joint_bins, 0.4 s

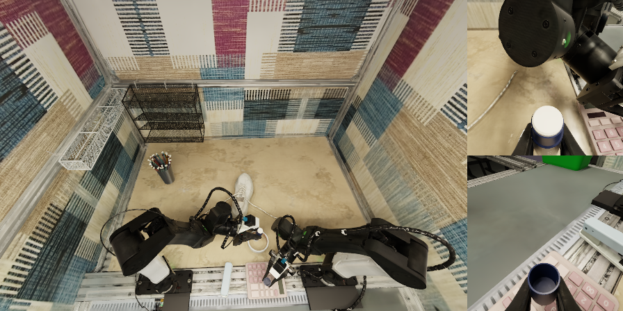R joints 53 74 14 -8 -66 -67, -16 -71 70, -64 67 -37, 72 69 1, 24. L joints -52 91 25 40 40 17, 135 -48 105, -10 -94 -34, -100 9 2, 25. Camera -116 47 879, 64 -2 -77, -4 -100 -1

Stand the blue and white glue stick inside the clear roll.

129 127 129 126 129 128 36 128 128 128 129 128 129 37
